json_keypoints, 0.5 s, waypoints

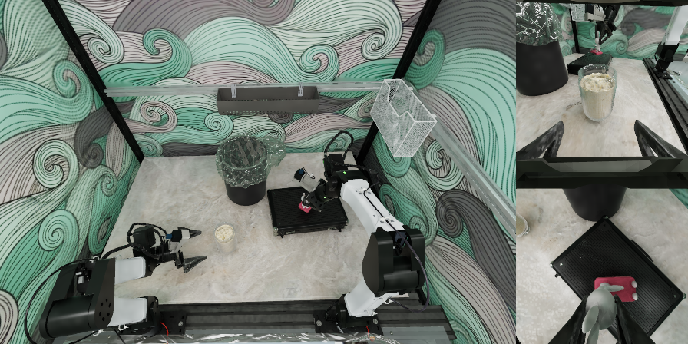R 367 -212 149, 32 40 -86, 80 -61 1, 34. L 224 174 91, 32 -93 -19, -94 -33 2, 96. Camera -114 -41 868, 65 1 -76, -1 -100 -2
{"right": {"points": [329.0, -259.6, 252.7, 345.5, -195.6, 148.9, 388.8, -228.5, 149.8]}, "left": {"points": [185.4, 284.8, 114.1, 169.3, 154.5, 92.0, 278.3, 192.6, 89.7]}}

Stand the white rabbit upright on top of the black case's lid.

{"right": {"points": [347.8, -268.8, 234.1, 375.0, -212.4, 131.2, 391.3, -224.0, 131.1]}, "left": {"points": [186.0, 285.3, 113.6, 169.7, 154.8, 92.5, 278.8, 192.9, 89.6]}}
